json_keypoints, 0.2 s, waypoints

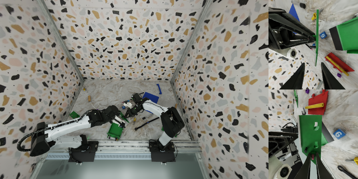R 196 -8 121, -29 72 -63, 35 -53 -77, 13. L 207 54 154, 56 -35 -75, -52 57 -64, 42. Camera -133 -52 872, 64 -3 -76, 0 -100 4
{"right": {"points": [230.4, -94.2, 196.2, 189.9, 1.2, 133.5, 201.7, -16.5, 107.7]}, "left": {"points": [140.7, 96.1, 244.9, 191.4, 71.6, 134.5, 223.2, 36.6, 174.2]}}

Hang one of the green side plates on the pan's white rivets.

{"right": {"points": [230.4, -94.2, 196.1, 192.2, -2.5, 128.1, 199.3, -13.1, 112.7]}, "left": {"points": [146.7, 94.5, 230.3, 195.6, 70.7, 118.9, 227.2, 33.8, 158.1]}}
